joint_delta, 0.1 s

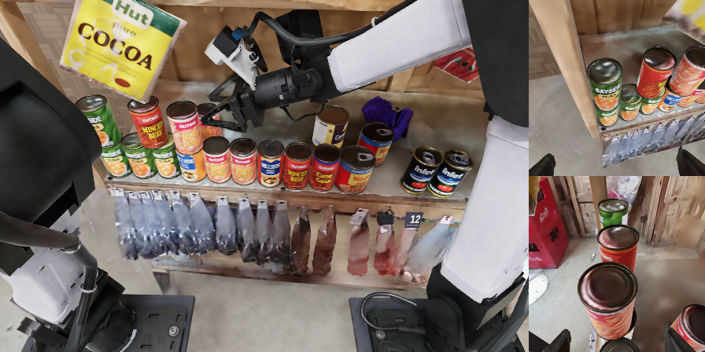R joints 31 103 61 8 -50 -26, 325 113 173, 7 94 -34, 100 -8 -2, 65. L joints 70 68 54 -72 62 85, 203 355 222, 84 -26 -48, -29 -96 1, 85. Camera -129 12 494, 67 1 -74, 2 -100 0

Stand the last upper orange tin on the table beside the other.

R520519528475503484510 L500500500500500500501
